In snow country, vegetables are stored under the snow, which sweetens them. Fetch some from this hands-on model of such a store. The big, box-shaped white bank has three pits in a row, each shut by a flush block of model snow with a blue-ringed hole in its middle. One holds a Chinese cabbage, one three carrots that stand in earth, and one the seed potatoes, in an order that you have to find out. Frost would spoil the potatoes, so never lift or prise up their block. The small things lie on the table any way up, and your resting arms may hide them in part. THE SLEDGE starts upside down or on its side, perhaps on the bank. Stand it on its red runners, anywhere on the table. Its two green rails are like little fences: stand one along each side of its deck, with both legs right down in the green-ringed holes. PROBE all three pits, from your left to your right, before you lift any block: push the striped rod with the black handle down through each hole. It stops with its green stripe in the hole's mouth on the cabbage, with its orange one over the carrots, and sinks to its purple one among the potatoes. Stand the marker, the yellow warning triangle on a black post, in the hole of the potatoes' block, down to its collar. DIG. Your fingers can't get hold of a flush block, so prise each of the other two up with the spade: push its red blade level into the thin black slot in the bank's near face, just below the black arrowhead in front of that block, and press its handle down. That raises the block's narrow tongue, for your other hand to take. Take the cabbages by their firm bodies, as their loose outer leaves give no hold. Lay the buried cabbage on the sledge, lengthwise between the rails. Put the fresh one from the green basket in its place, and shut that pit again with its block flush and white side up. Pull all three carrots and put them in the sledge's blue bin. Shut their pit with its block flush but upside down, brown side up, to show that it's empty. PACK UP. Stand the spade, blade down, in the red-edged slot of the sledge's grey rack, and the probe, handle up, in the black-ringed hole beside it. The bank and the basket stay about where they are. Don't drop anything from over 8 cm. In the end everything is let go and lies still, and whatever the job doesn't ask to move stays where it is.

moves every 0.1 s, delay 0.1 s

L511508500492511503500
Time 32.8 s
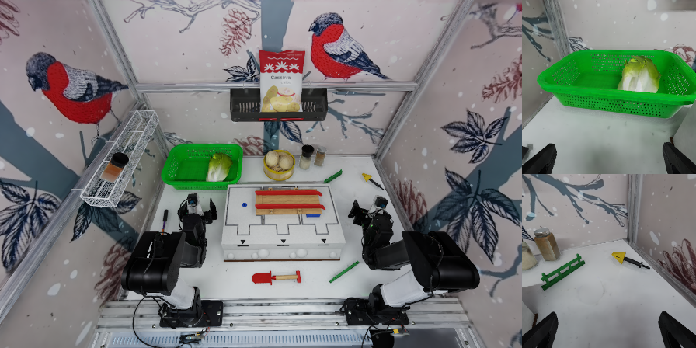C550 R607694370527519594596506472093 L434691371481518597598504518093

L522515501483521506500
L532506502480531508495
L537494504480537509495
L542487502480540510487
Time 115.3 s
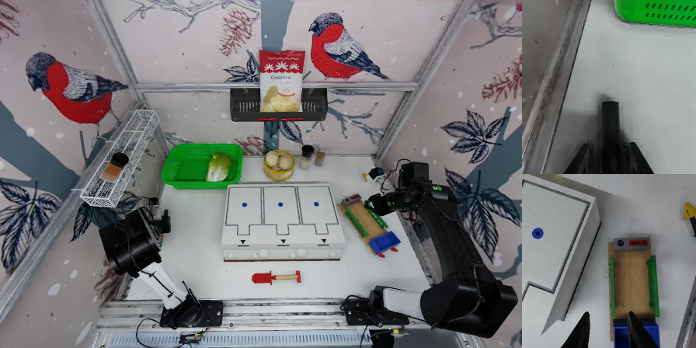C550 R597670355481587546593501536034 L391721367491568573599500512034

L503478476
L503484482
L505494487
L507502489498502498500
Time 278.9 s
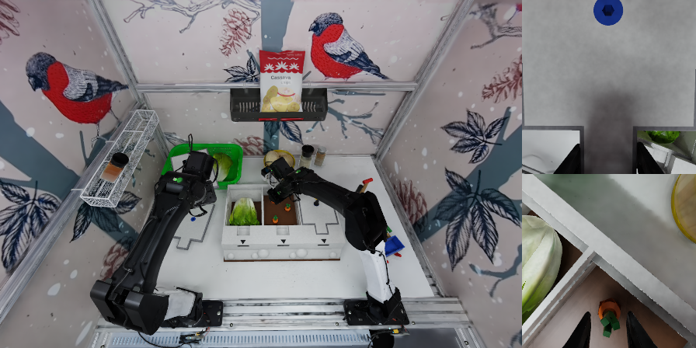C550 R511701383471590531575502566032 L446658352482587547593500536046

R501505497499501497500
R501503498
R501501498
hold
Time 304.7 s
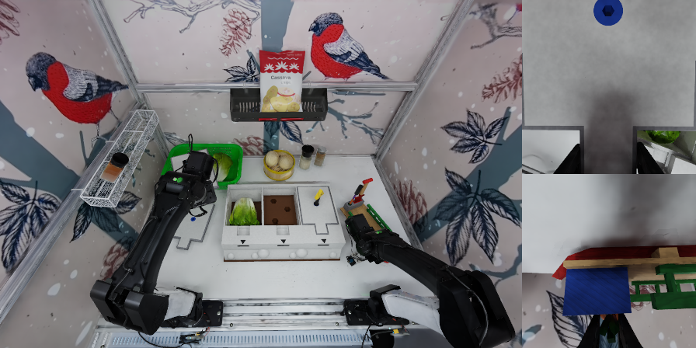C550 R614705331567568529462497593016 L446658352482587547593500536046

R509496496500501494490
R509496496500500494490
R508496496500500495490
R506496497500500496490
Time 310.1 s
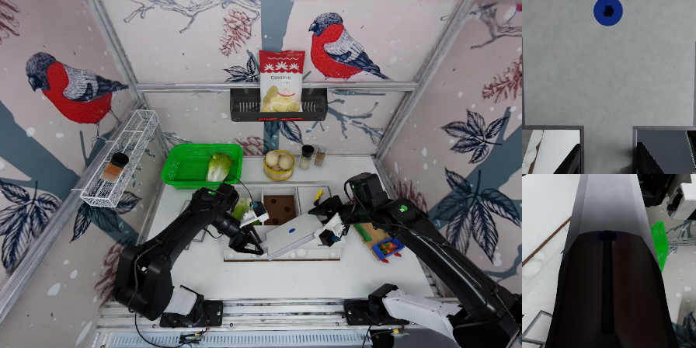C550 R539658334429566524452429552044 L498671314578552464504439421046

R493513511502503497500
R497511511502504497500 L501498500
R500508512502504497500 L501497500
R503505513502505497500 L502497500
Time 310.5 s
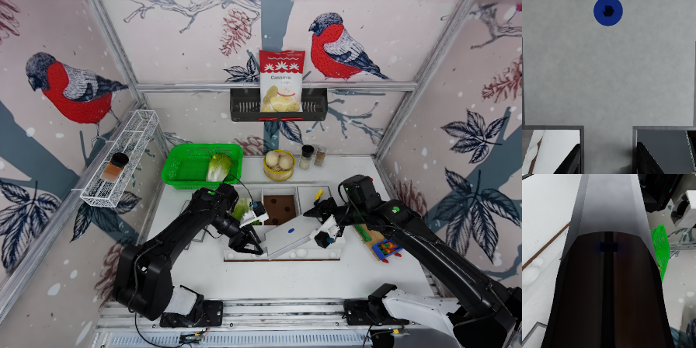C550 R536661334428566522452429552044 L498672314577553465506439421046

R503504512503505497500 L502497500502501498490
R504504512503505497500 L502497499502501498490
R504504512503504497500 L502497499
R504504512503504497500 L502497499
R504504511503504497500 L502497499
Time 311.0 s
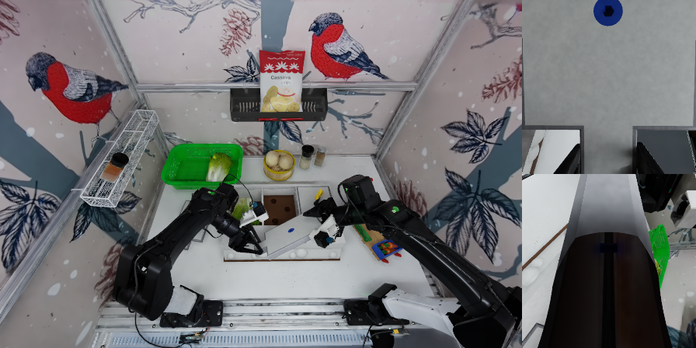C550 R535661334428566522452429552044 L498672314577553465506440421046

R503504510503504497460 L502496498
R503503509503504497460 L502496498
R503503509502504497478 L502496498
R504503510502504497485 L502496498
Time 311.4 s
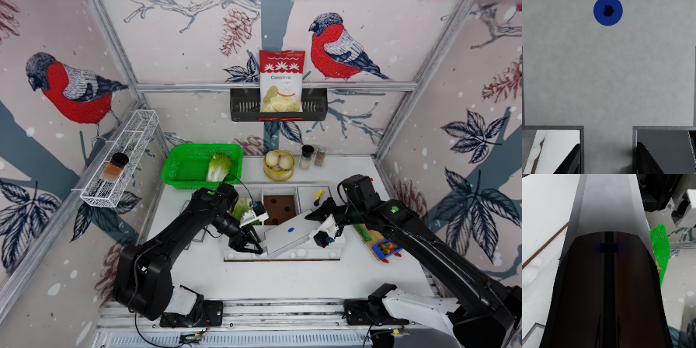C550 R535661334428566523452429552016 L498672315577553466506440421046

R504503510502504497485 L502496498
R504503510502504497485 L502496498
R504503509502504497490 L502496498
R504503509502504497490 L502496498
R504503509502504497490 L502496498
R504503509502504497490 L502496498
R504503509502504497490 L502496498
R504503509502504497490 L502496498
R504503509502504497490 L502496498
R504503509502504497490 L502496498
R504503509502504497490 L502496498501502498520
R504503509502504497490 L502496498501502498520
R504503509502504497490 L502496498501502498518
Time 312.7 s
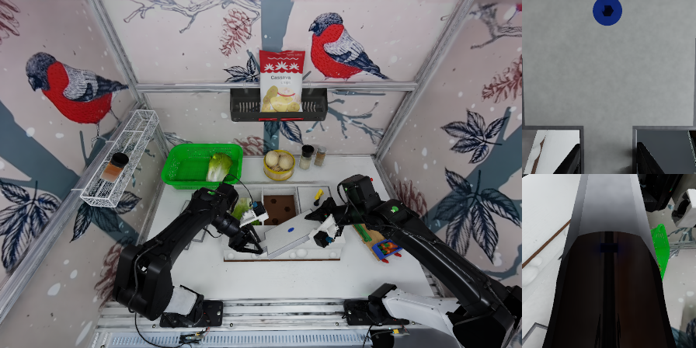C550 R535661335429566523452429552016 L498672315577553466505441420055

R503501505502503498490 L500497499
R503501505502502498490 L500498499497498501500
R503501505502502498490 L500498499497498501500
R503501505502502498490 L491493498496499502500
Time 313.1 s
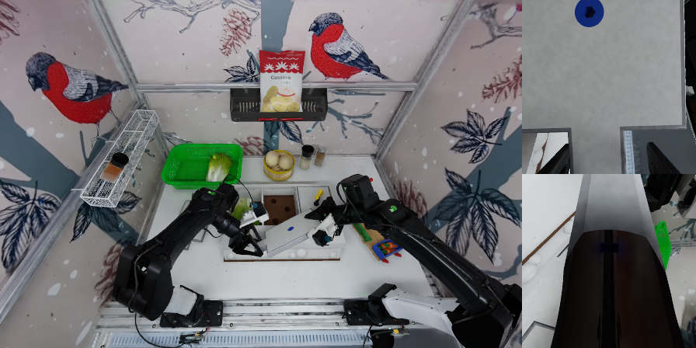C550 R535662336429566524452430552016 L498672314578553465502443418065

R502501504 L481489497495501502500
R503501503 L470485505499500506500
R506505501500502497490 L463485512502499509500
R515517497488509492490 L467490513514495517500
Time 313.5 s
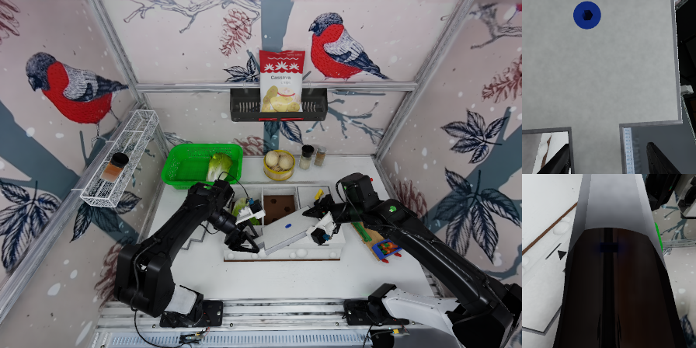C550 R533659337427562527455426550016 L495667317578553467502445417065

R521527493476515489490 L473497511524492525500
R512520485464516496490 L477506507533491531500
R505509481460519503490 L480506511539488532500
R496496478458520508490 L479508520541484531500
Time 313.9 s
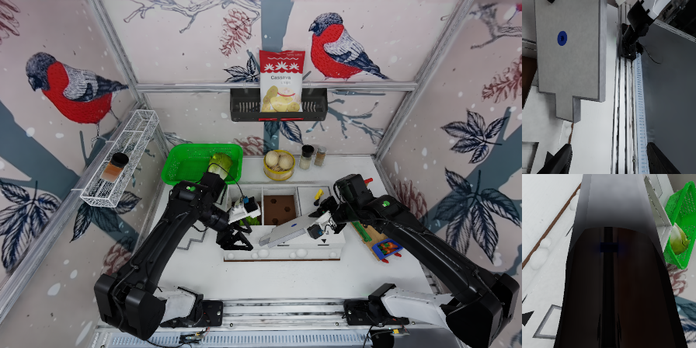C550 R541669341444578528456444570016 L490659315572567484507469405065

R494496472455520510490 L478510527542480530500
R491494469452519511490 L476511532543477528500
R488492465451518513490 L475507535545475526500
R485489462450517514490 L475501539548474522500
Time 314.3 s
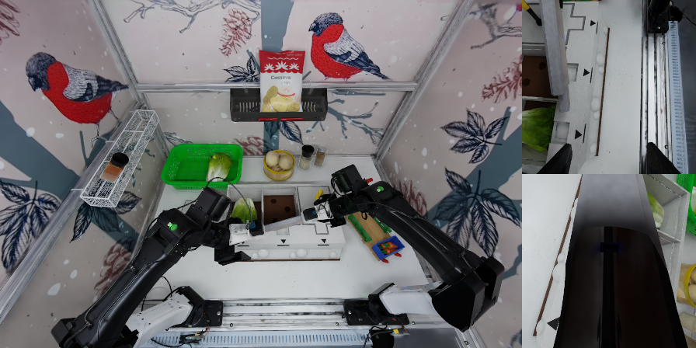C550 R542670342448584516479469593016 L488657309558580515509511401065

R482486459449517516490 L475495541550474519500
R479481457448516518490 L480493541550477514500
R477477457448516519490 L486490539550479510500
R474473459449515521490 L495496543542482505500
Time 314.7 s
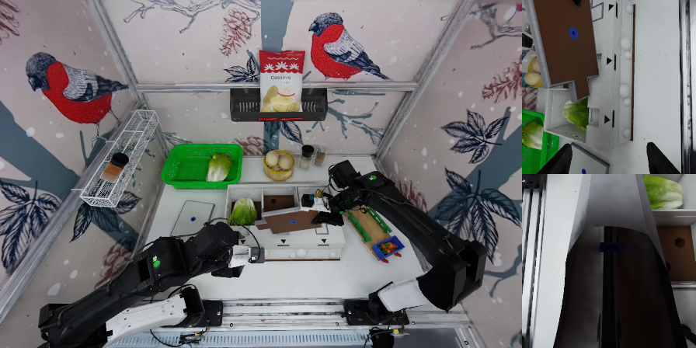C550 R542672338445584496502506600016 L485658308548574547504552415065

R472470461450514522490 L503502546534484502500
R472475463455511523490 L501505548523483500500
R471479466459508524490 L499506543516484500500
R477488471470505521490 L497499536512485499500
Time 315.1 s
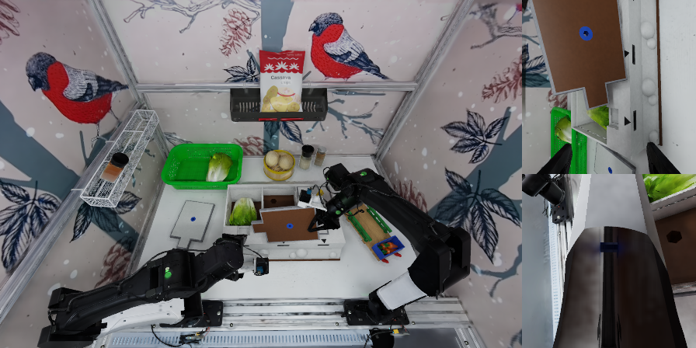C550 R538673332438575475515542590016 L486663313543565563501570428065

R482494475477502518490 L497496528510487499500
R484488482485501517490 L498495523509489499500
R484479488490501517490 L497496522509488499500
R483474490491501517490 L496497521508488499500
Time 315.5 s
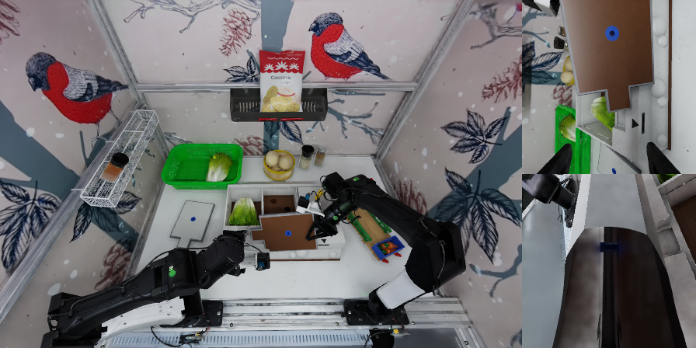C550 R537679327436569466517555581016 L487663316542562566502572431065

R484473489491501517490 L495498521508488500500
R484473489491501517490 L494497519507488500500
R484474489491501517490 L494494516507490499500
R485475489491501516490 L493493512506492499500
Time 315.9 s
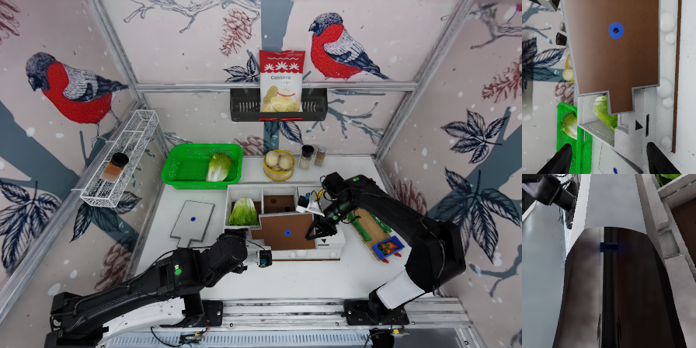C550 R537678327435568466516556581016 L487664319539561569505573432065

R487477490492501514490 L493494508504494499500
R489479491493501512490 L494496505503495500500
R490482493494501511490 L496498502502497500500
R492484495496500509490 L498499501
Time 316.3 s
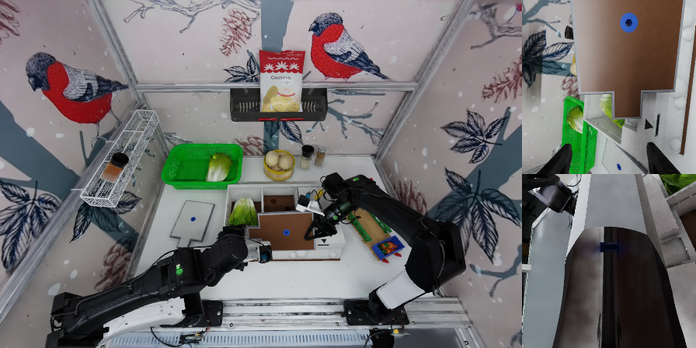C550 R535676326431563464513560579016 L486662321535557574509576436065

R493487496497500508490
R495490498499500506490 L500501499
R497493499500500504490 L501501498
R498496500 L501502498
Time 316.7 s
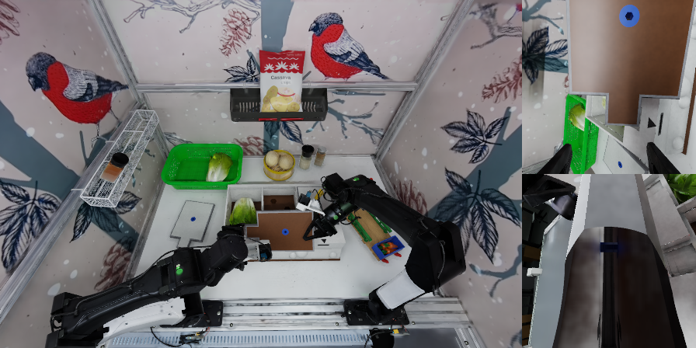C550 R533673325427557462510564576016 L485662322534557575510577437065

L501502499
hold
hold
hold
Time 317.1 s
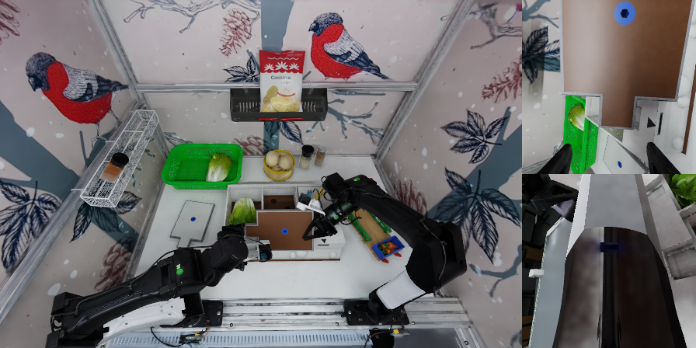C550 R533672324426556462509564576016 L485662322534557575510577437065

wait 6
L507504504500504500500
L513508509500507500500
L514513513500507501500
L515514515500506502500
L514512514501505502500
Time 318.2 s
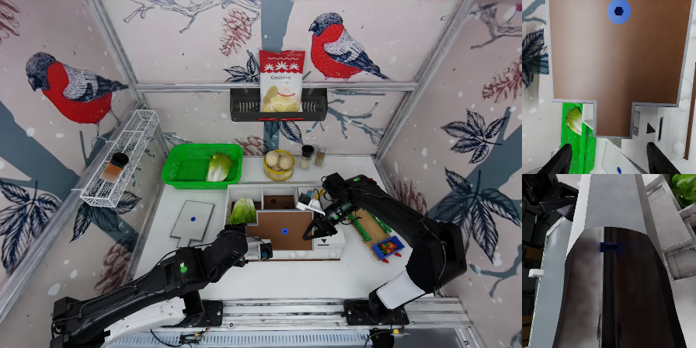C550 R533672324426556462509564576016 L487666324536558573508576435065

L512509513501503501500
L508507512
L505508512501500501500
L503504508
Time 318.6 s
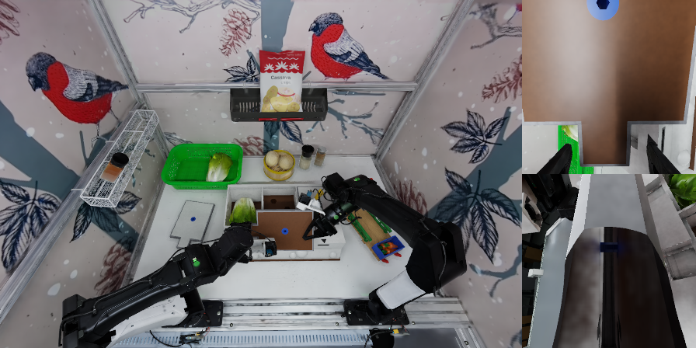C550 R533672325426556462509564576016 L489672329535561572504575434065

L504501505
L503499503
L502499502
L501500502
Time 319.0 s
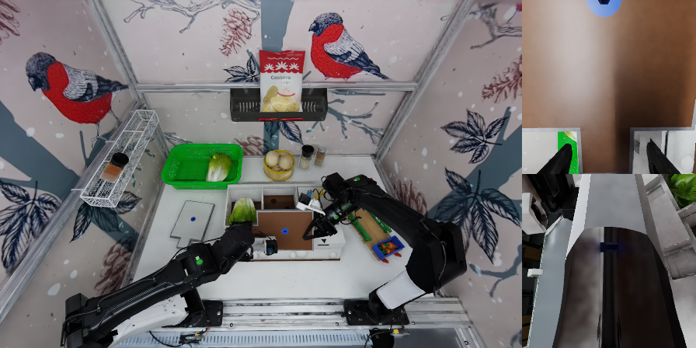C550 R533672325426556462509564576016 L490672329535560572505575435065

hold
hold
hold
L500500501500500500460
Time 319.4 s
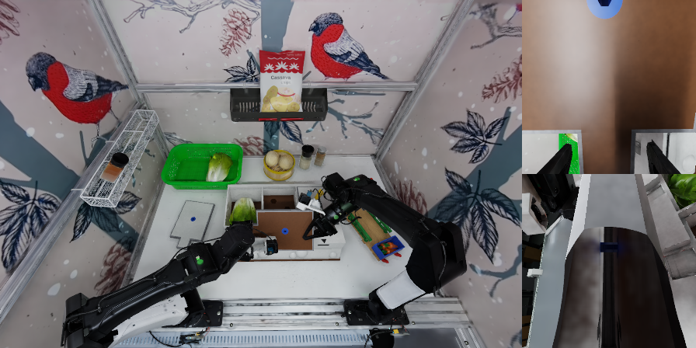C550 R533672325426556462509564577016 L490672330535560572504576435065

L500500500500500500460
L500500500500500500460
L500500500499500500460
L500500500499500500460
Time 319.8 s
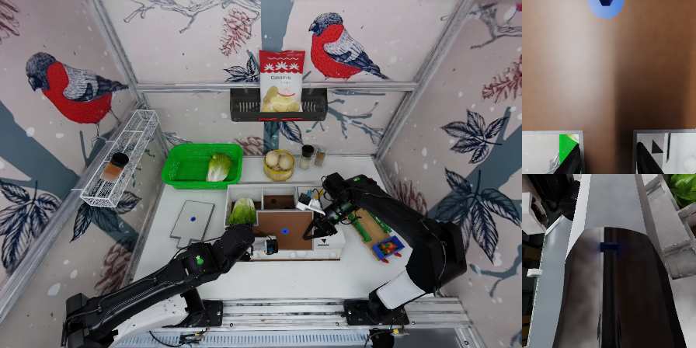C550 R533672325427556462509564577016 L490672330535560572504576435046

L500500500499500500460
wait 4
R500500500500500500528
R500500500500500500528
R500500500500500500523
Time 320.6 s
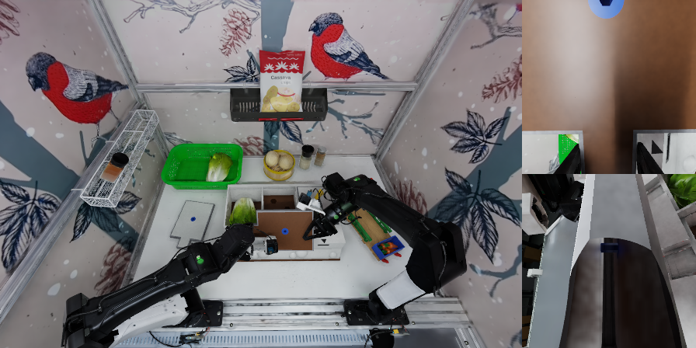C550 R533672325426556462509564577031 L490673330534561571503575434046

L501494500
L502492501502500497490
L502492501502500496490
R508496498498499500500 L502492501502500497490
R515491497498497499500 L502493501502500497490
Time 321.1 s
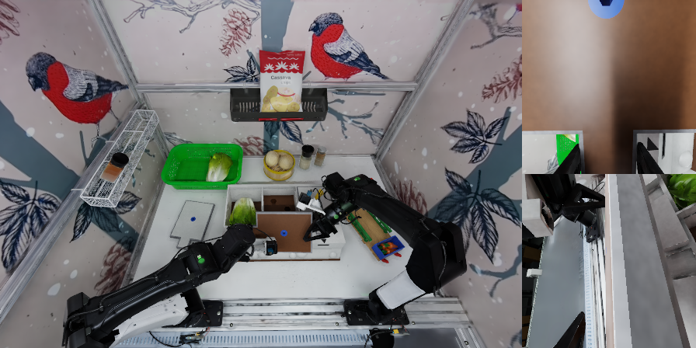C550 R533672325426556462509563577043 L489674329533562571502574433046

R525485503498499498500 L503495501502500498490
R531484508497500496500 L503496501
R542490516502509489500 L503498503495490493490
R551496520507517482500 L503500504489480489490
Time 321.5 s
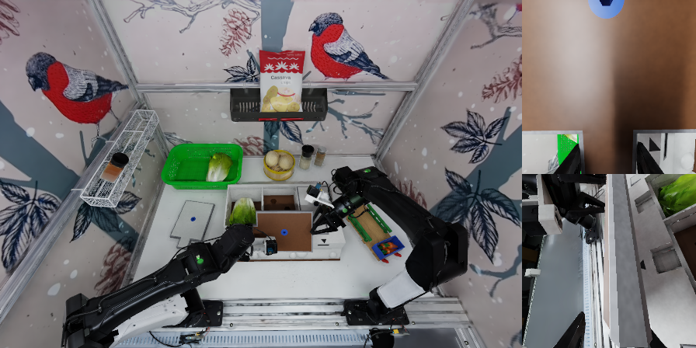C550 R540666330425557467510560579043 L490673330534561571504575434046

R558498518511523476500 L506502507482471486490
R561494516514526473500 L508505506478466486490
R561494516516528472500 L508508505476463487490
R561496519516529472500 L507509503476462487490
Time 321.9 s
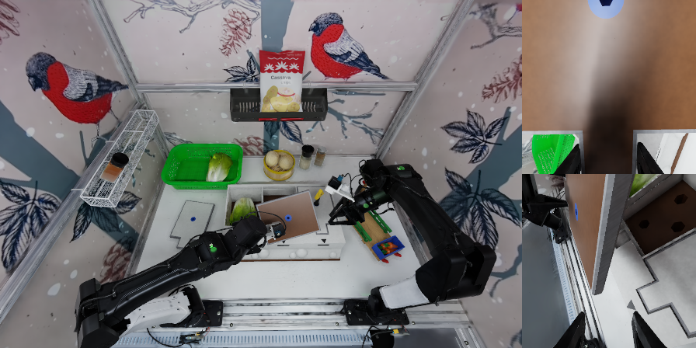C550 R559662337433574498543541581043 L496670334526568568536559428045

R560498519515530474500 L506510502477461488490
R559498519515530475500 L504511502477461490490
R552499517513526479500 L505511500476461491490
R545501514510523482500 L506512498476461491490
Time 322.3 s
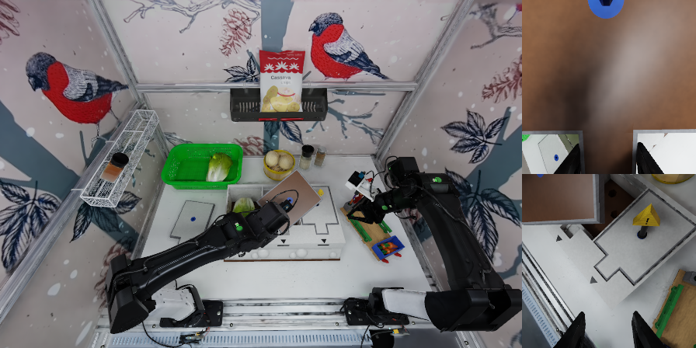C550 R573658340451584525567517572043 L502668337516577562566539435045

R534504510506518487500 L506514496475461491490
R525506507504513490500 L507516494474462492490
R517506506502509493500 L508519495473462493490
R511506505501506495500 L509520495473462494490
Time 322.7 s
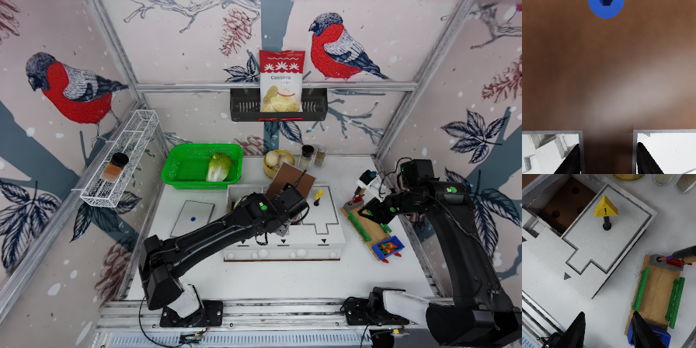C550 R582657341465586538578504563043 L511668339510586550590514458045

R508506505500505497500 L511526497474464494490
R507506504500505497500 L513530498476466494490
R506506504500504498500 L508538499481474497490
R506506504500504498500 L504543500486482500490
